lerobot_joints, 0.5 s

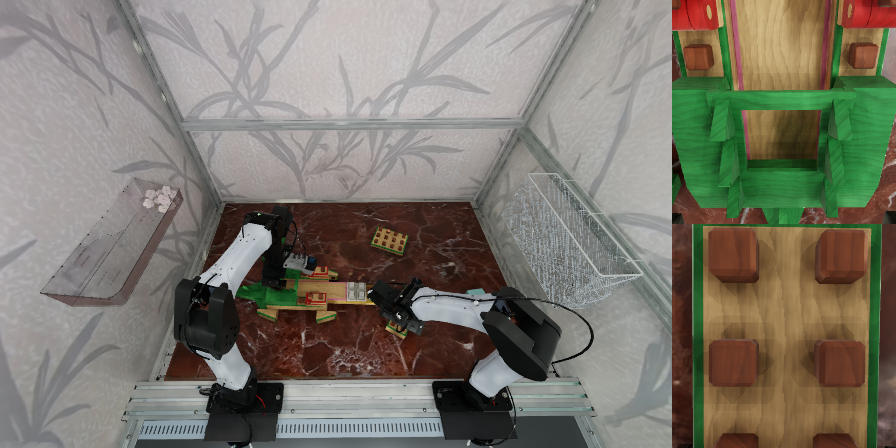R joints 48 93 47 -41 23 77, 222 -156 23, 32 -23 -92, -50 -86 4, 84. L joints -14 98 85 -76 0 78, 302 226 143, 0 0 -100, -100 5 0, 87. Camera -116 56 886, 64 0 -77, -1 -100 -1
{"right_j1.pos": 48.3, "right_j2.pos": 93.4, "right_j3.pos": 47.0, "right_j4.pos": -40.9, "right_j5.pos": 23.1, "right_j6.pos": 77.4, "right_grip.pos": 90, "left_j1.pos": -14.4, "left_j2.pos": 98.5, "left_j3.pos": 85.2, "left_j4.pos": -76.5, "left_j5.pos": 0.1, "left_j6.pos": 78.3, "left_grip.pos": 93}

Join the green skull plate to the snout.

{"right_j1.pos": 44.2, "right_j2.pos": 91.6, "right_j3.pos": 62.8, "right_j4.pos": -56.9, "right_j5.pos": 21.7, "right_j6.pos": 68.7, "right_grip.pos": 72, "left_j1.pos": -14.4, "left_j2.pos": 98.5, "left_j3.pos": 85.2, "left_j4.pos": -76.5, "left_j5.pos": 0.1, "left_j6.pos": 78.3, "left_grip.pos": 94}
